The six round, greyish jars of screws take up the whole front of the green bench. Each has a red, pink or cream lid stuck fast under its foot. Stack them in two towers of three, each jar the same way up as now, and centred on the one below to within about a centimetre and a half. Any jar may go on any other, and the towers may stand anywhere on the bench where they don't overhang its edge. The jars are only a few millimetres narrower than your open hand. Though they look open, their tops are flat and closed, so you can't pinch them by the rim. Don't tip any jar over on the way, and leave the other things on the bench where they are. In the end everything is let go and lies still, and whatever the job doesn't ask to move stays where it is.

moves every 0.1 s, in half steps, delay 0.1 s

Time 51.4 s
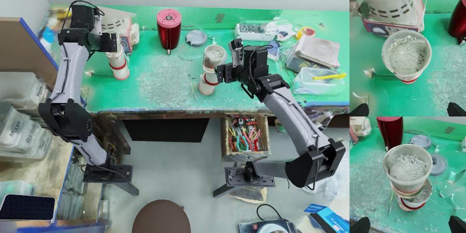C563 R556653385477554581596499528092 L427653412501570572600499500092

hold
R491512527
R480524553
R480524555
R477528573
R477514581510502502500
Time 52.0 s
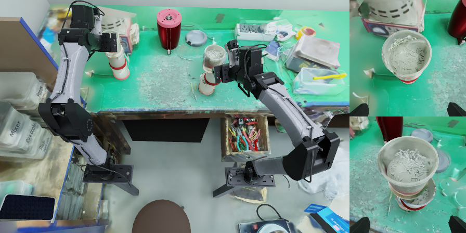C563 R555660389478559578596499528092 L427653412501570572600499500092

R473506591513502504500
R478498577513502504500
R481492570515502505500
R482488564515502505500
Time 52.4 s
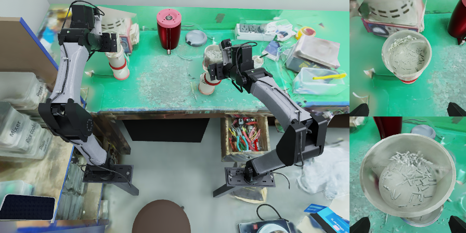C563 R552667397478560577596499528092 L427653412501570572600499500092

R482488564515502505500
R483494558514500503500
R485492550512500502500
R486488546512500502500
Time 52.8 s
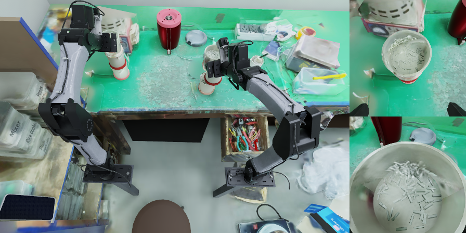C563 R551669403478559578596499528092 L427653412501570572600499500092

R488486545512500502500
R488488545512500502500
R488490543512500502500
R486492542510500502500
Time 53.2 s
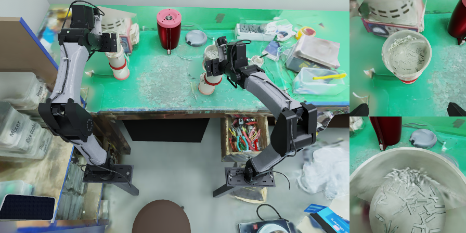C563 R550670405478558578596499528092 L427653412501570572600499500092

R489488537510500502500
R490484533510500502500
R493482529510500502500
R491482527510500502500
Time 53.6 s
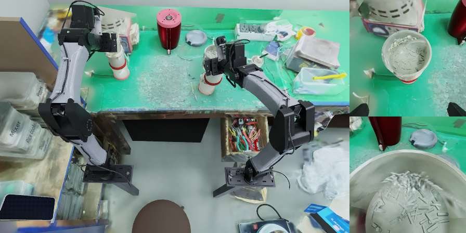C563 R550671407478558578596499528092 L427653412501570572600499500092

R491484527510500502500
R491486527510500502500
R494488523508500501500
R497492514
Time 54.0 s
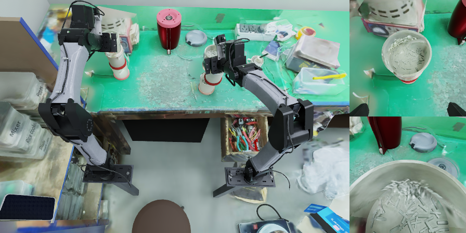C563 R549670409478556580596499528092 L427653412501570572600499500092

R499492508
R500496502
hold
hold
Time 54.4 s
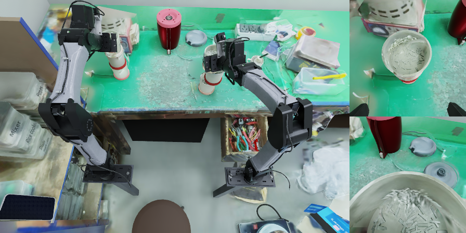C563 R549668410477554581596499528092 L427653412501570572600499500092

R502504498
R502504498
R502504498
R500504498
R500504498
R500504498
R500504498
R500504498
R500504498
R500504498
R502504498
R500504498
hold
R500504498500500500495
R502504498500500500495
R502504498500500500495
R500504498500500500495
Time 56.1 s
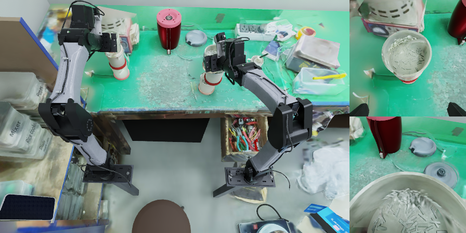C563 R548668411477554581596499528087 L427653412501570572600499500092

R500504498500500500495
R500504498500502500495
R502504498
R502504498
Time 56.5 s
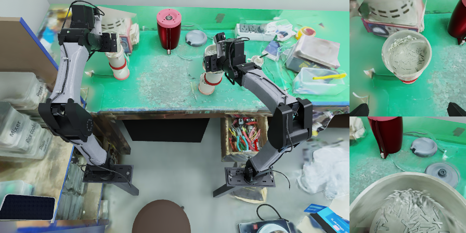C563 R548668411476554581596499528083 L427653412501570572600499500092

R502504498
R502492498498504500508 L529508495500508498500
R502482498 L559514490502516498500
R504478499 L563518489502516498500
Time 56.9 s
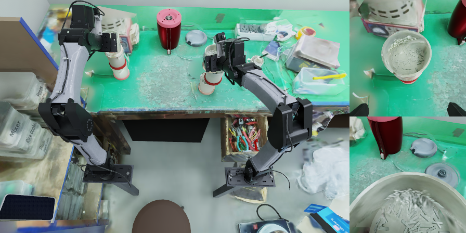C563 R548668411476553581596499528083 L428654413501570572600499499092

R507466497498508500500 L578510484506518499500
R513454496498510500500 L581492480513520498500
R515440497500512500500 L587486477516522499500
R512442500502510500500 L562476481515516497500
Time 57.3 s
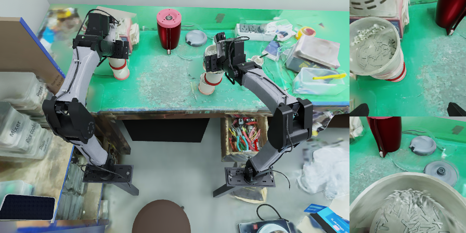C563 R549668410478556580596499527083 L440662411509572569599499488092

R526436501506512503500 L562476483515514497500
R538430501509512504500 L566480484515516497500
R551424499511514506500 L586490477515520497500
R545424498511512504500 L567484480513516496500
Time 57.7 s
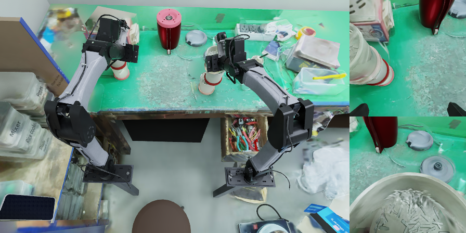C563 R550668409481559578597498525083 L451664410515570570598500479092

R560424495513514504500 L562482481513514494500
R564424493515514505500 L564480483515514495500
R571422491517514505500 L579488478513518494500
R552424493517510505500 L565484479513514494500
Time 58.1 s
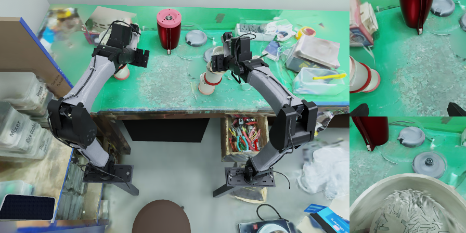C563 R558668408486561578598498519083 L463666408523568570595500469092

R546426492517508505500 L560482482513514494500
R546428492519508506500 L564484483513514494500
R557430490519508506500 L581488480513518494500
R544428492519506506500 L562488483511514494500
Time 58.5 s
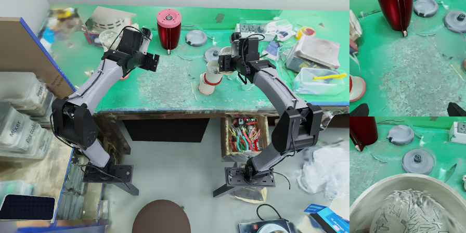C563 R566668406491562578599498513083 L474668406530565569592500461092

R542424495522504504500 L559494486509514494500
R540428495522504504500 L563502487509514496500
R548430492520504504500 L582510484507518495500
R539428497522504504500 L570512486505516497500
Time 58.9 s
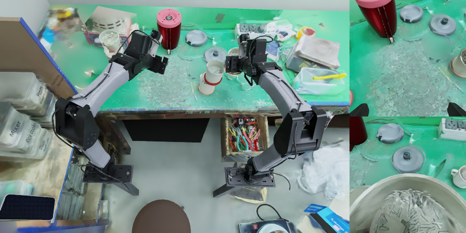C563 R574668405496562578600498507083 L485667404537561570588500453092

R539426497522502504500 L567520490503516496500
R540428495522502504500 L569524490503516496500
R548428494522502504500 L586526485505520497500
R537426497522502502500 L570524486503516496500
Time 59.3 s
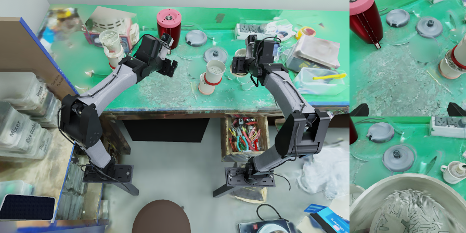C563 R582669404499562578600498502083 L496669403544559568584500446092

R535426496522502502500 L570524486503518496500
R535428496522500502500 L571522489505518495500
R547430496522502502500 L588524485505524495500
R539428499522502502500 L574518483503520496500
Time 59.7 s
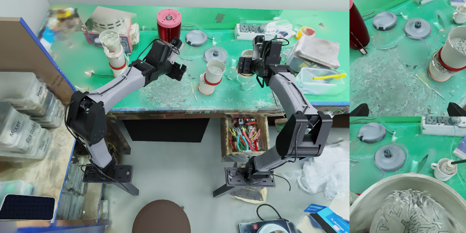C563 R589669403503563578600498498083 L506673402549558565580500440092

R537426499522502502500 L574516483505522495500
R535426500524500500500 L579506488507522493500
R541426499524500500500 L590504488510526492500
R537426499524500500500 L579502488507522493500
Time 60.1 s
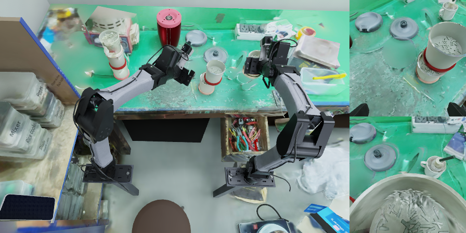C563 R597669402506563577600498494083 L517679399555558561575499434092

R530422503524500500500 L569492488507516493500
R521422506524498500500 L560480493507510493500
R519422506525498498500 L560478495507508493500
R519422506525498498500 L552486495507506495500
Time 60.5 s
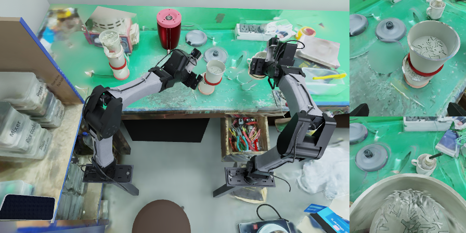C563 R603670400509563577599499490083 L526681398559557557570499428092

R515422507525498498500 L541492497505502497500
R513422508525496498500 L533492500
R511422508525496498500 L530488503505500495500
R510422510525496498500 L528486503505500495500
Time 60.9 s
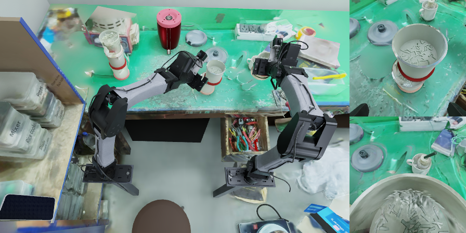C563 R606670400510563577599499488083 L531683396561557555568499426092

R508422510525496498500 L528488503505498495500
R508422510525496498500 L530486501503498494500
R506422511525496498500 L524484502503498494500
R504422511525496498500 L518482503503498494500
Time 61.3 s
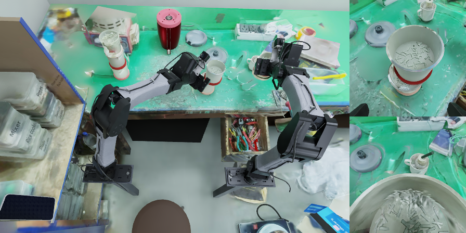C563 R607670400510563577599499488083 L534684396561557555567499426092

R500422512525494498500 L511484504503498496500
R498422512525494498500 L511484504503498496500
R500422512525494498500 L511484504
R500422512525496498500 L508488501
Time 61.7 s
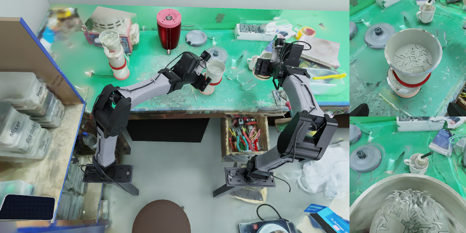C563 R607670400510563577599499488083 L535682397562556556567500426092

R500424512523496496500 L506496499
R500428512523496496500
R499442514519498497500
R502466511511500498500
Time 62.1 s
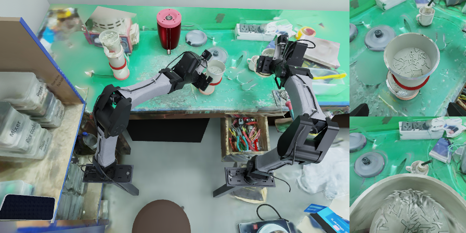C563 R607663400509557581599499489083 L536682397562555556568499426092

R503490507
R502508502
R500512500
R502512500
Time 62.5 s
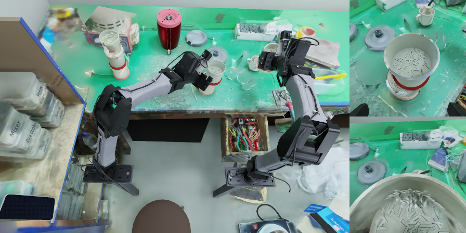C563 R607659401509553584599499490083 L536682397562555556568499427092

R502512500
R502512500
R500512500
R500512500
R500512500
R502512500
R502512500
R500510500
R500510500
R500506498
R500504498
R500504498
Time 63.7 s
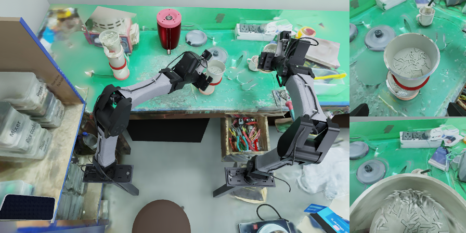C563 R608660401509554584599499490083 L536682397562555556568499427092

R500504498
R500504498 L517512509
L536526517
L551542532
L552552538
L544546538
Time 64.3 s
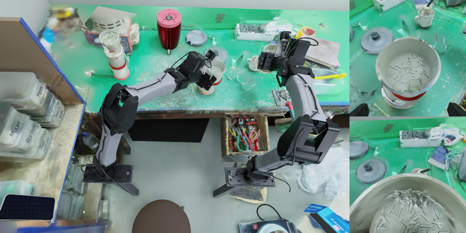C563 R608660401509555583599499490083 L542685400562555556567499426092

L524526527
L518514522
L516508521
L520512524
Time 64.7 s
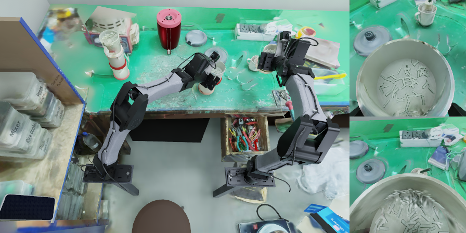C563 R608660401509555583599499490083 L547690404562555556567499426092

L515524519
L509528516
L506524513
L506518511
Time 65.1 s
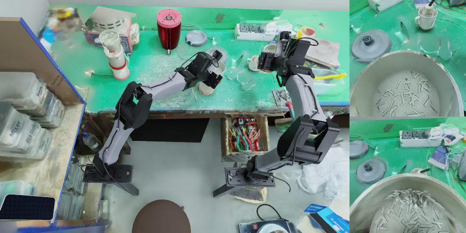C563 R608660401509555583599499490083 L551692407563554556567499426092

L506518511
L504522511
L501524508
L495522503495496503500
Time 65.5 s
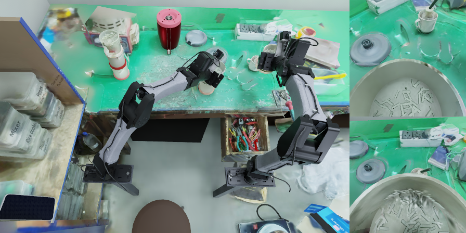C563 R608660401509555583599499490083 L553693409563553557567499426092

L494518501495496503500
L494516501
L494516501
L494516501
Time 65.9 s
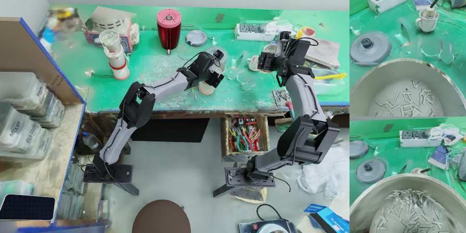C563 R608660401509555583599499490083 L553693409563553557568499426092

L494514499
L494514499
L496512499
L496510499
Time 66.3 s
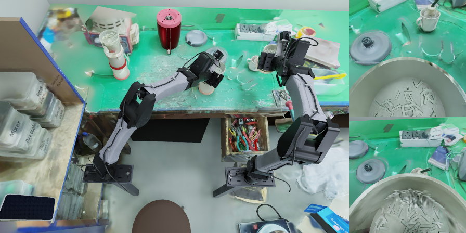C563 R608660401509555583599499490083 L553694410562553557568499427092

L496508499
L498504500
hold
hold
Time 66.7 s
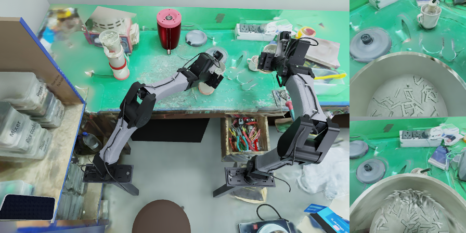C563 R608660401509555583599499490083 L552695409562555557568499427092

L498498502500500500495
L500498500500500500495
L500498500500500500495
L500498502502500500495
L500496502502500500495
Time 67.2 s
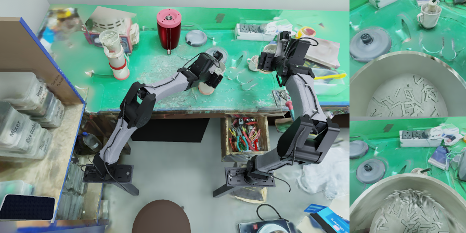C563 R608660401509555583599499490083 L552696409561555557568499427086

L500498500500502500495
L500498500500502500495
L500498500500502500495
L500484498500502500508
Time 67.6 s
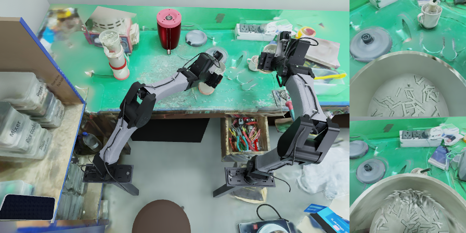C563 R608660401509555583599499490083 L552696409561555557569499427085

L500470498
L494460499
L489450502
L487452506505502495500
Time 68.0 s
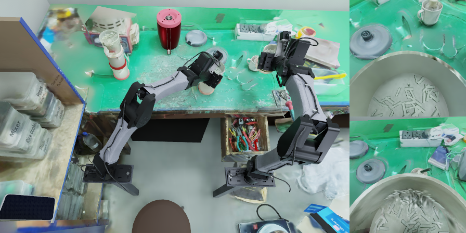C563 R608660401509555583599499490083 L551696409560558556569499427085

L485452505507502493500
L479452504507502493500
L475454506507502493500
L468454506507502493500
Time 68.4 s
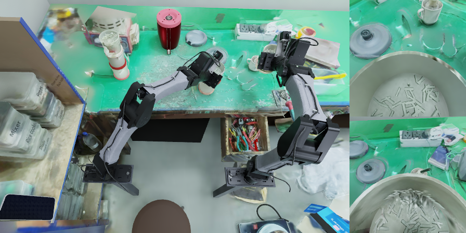C563 R608660401509555583599499490083 L551696408560558555568499427085

L468454506507500495500
L470454507507500495500
L474456508507500497500
L475454506507500497500
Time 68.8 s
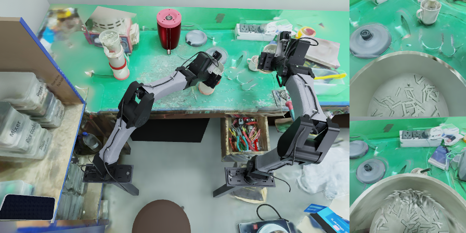C563 R608660401509555583599499490083 L550696408561557554568498426085

L474454508507500497500
L474454508507500497500
L479456506507498495500
L489456506507498495500
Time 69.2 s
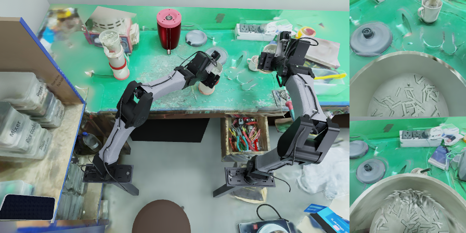C563 R608660401509555583599499490083 L547696408560559554568498426085

L504456503509500494500
L514458501510502492500
L516460499510502492500
L516462501510502492500
